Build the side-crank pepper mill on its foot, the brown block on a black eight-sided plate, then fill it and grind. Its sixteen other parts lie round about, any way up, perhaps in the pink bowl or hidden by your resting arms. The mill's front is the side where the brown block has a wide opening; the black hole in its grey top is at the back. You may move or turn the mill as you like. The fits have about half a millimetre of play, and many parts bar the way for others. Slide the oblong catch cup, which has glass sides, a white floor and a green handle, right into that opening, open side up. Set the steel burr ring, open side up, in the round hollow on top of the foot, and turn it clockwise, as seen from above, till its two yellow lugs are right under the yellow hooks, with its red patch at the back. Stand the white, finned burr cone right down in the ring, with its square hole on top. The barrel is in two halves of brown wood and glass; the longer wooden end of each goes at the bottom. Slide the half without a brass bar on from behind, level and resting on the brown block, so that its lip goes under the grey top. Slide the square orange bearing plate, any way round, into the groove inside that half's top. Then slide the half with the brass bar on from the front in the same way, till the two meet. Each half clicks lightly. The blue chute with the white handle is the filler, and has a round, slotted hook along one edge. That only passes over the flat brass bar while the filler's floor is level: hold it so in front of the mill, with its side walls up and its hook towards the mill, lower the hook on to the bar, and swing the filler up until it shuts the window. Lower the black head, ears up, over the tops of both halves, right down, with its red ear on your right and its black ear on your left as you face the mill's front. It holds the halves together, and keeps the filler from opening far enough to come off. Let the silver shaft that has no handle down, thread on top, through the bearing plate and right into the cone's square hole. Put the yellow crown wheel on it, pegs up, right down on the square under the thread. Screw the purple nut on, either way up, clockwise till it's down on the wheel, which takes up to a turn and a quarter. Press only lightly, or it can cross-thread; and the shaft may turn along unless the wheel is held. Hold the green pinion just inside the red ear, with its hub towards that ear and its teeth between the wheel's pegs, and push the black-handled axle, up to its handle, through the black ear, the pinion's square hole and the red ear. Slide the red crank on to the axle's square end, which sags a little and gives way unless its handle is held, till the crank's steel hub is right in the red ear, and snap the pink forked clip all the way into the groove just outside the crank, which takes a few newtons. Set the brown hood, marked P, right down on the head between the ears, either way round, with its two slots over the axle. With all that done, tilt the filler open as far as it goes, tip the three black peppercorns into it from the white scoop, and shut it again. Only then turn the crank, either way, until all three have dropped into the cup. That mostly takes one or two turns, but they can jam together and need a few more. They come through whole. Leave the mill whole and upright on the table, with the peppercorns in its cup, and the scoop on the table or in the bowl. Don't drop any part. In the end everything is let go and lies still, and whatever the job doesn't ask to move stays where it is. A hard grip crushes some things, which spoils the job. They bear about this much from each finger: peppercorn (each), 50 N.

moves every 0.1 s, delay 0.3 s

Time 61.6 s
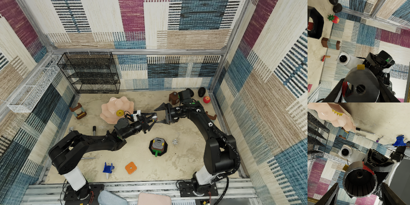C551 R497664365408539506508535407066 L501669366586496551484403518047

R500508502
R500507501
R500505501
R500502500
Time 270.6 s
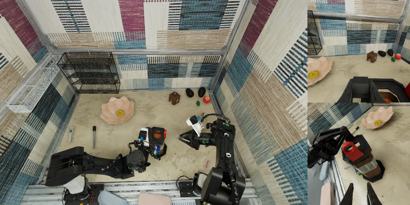C551 R529669334412539527544546577021 L489665346520496598598499480021

L503507500499501503490
L502503500
hold
hold
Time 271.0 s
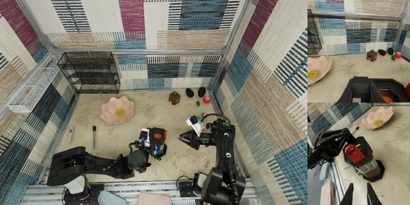C551 R529669334412539527544546577021 L490667346521498598598501480021

hold
hold
hold
hold
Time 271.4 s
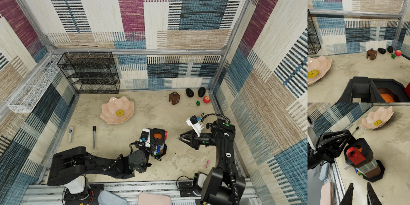C551 R529669334412539527544546577021 L490668346521498598598502479021

L499500500
L498502500
L498505500
L498507500500500498490
L498509499
L497510499
L497511500
L496511502
L497511501
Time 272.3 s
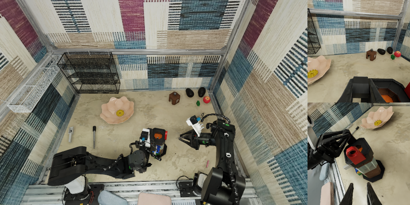C551 R529669334412539527544546577021 L491668346521498598598500479021

L499511501
L499513499
L499514497
L500517497
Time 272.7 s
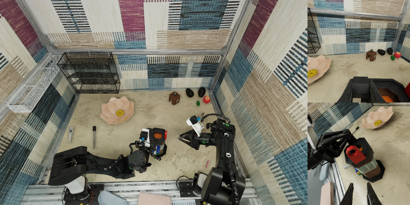C551 R529669334412539527544546577021 L490668346521497598598499479021

L500521498
L499520499500501504490
L500520499499502505490
L501520499499502506490
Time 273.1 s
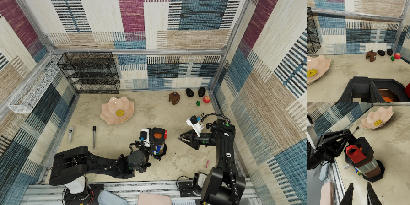C551 R529669334412539527544546577021 L490668347520496598598497480021

L502520499499502507490
L502520498499502507490
L502520498499502508490
L502519499498502508490
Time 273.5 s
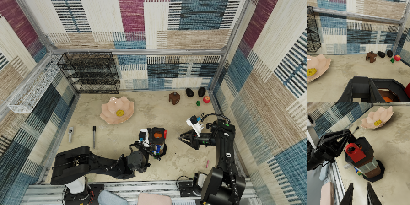C551 R529669334412539527544546577021 L490668347519495598598494481021

L502516499499502508490
L502516499499502508490
L503515499499502507490
L501508500499501505490
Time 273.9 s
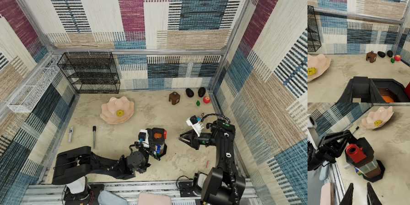C551 R529669334412539527544546577021 L489669347519495598598494481021

hold
hold
hold
L500502499
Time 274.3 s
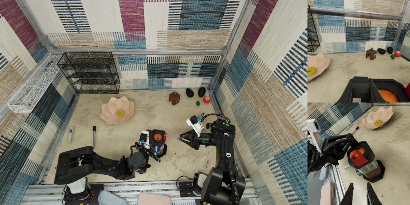C551 R529669334412539527544546577021 L490672346521496598598498479021

L500503499499499503490
L500504499499499503490
L500504499499499503490
L500504499499499503490
L500504499499499503490
L500504499499499503490
L500504499499499503490
L500504499499499503490
L500504499499499503490
L500504499499499503490
L500504499499499503490
L500504499499499503490
L500504499499499503490
L500504499499499503490
L500504499499499503490
L500504499499499503490
L500504499499499503490
L500505499499499503490
L500505499499499503490
L500505499499499503490
L500505499499499503490
L500505499499499503490
L500505499499499503490
L500505499499499503490
L500505499499499503490
L500505499499499503490
L500505499499499503490
L500505499499499503490
L500505499499499503490
L500505499499499503490
L500505499499499503490
L500501499499499503490
L500497499499499503490
L500492501499499503490
L499487502499498502490
L498483502
L498479501
L497481501
L497483501500498497490
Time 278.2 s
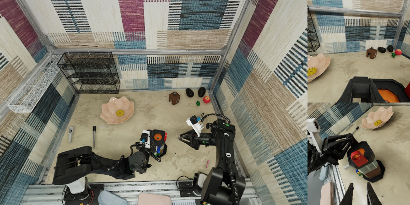C551 R529669334412539527544546577021 L491672346521498598598501479021

L496483501501498496490
L496483501501498496490
L496483500501498496490
L496483500501498496490
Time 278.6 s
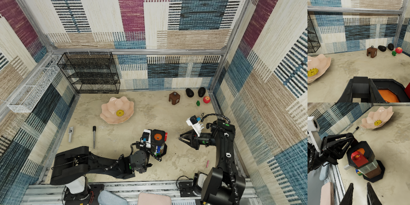C551 R529669334412539527544546577021 L491671347522500598598504478021

L496484500501498496490
L496485501502497495490
L496486501502497494490
L496486501502497494490
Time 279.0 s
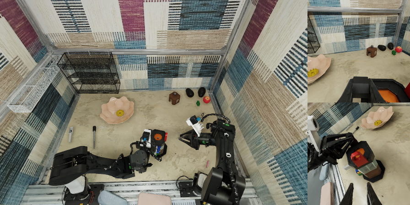C551 R529669334412539527544546577021 L491671347523501597597506477021

L496487501502497494490
L496488501502498493490
L496489500501498494490
L497493500501499496490
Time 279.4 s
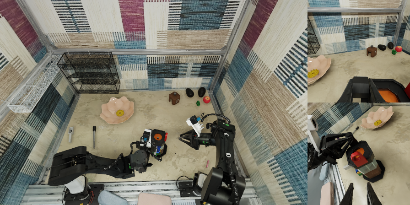C551 R529669334412539527544546577021 L491670347522501597597507478021

L499498500
L503503500
L505506500
L505506500499502502490
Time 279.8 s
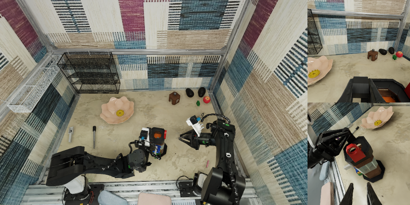C551 R529669334412539527544546577021 L489666347519498598598501481021

L504506500
L504506500
L504506500
L504505500
L503505500
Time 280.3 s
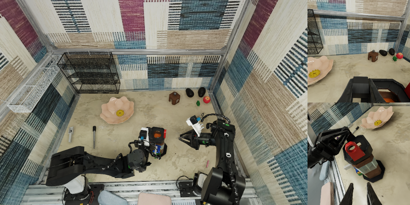C551 R529669334412539527544546577021 L489666347519498598598500481021

L502504500
L501503500
hold
hold
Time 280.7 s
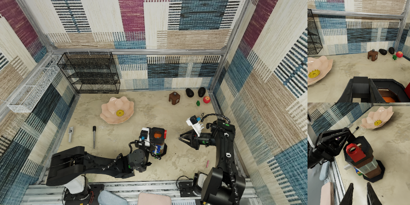C551 R529669334412539527544546577021 L490667347520499598598502480021

hold
hold
L501499498
L501498496501501499490
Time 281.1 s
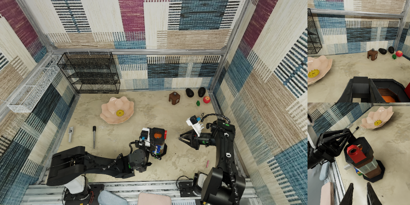C551 R529669334412539527544546577021 L490667347520499598598501480021

L501498496
L501498496
L501498497
L500499497
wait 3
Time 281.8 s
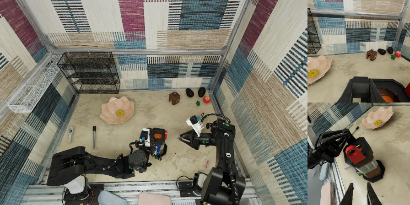C551 R529669334412539527544546577021 L490667346521498598598500479021

L499502500
L499502500
L499503500
L499502500
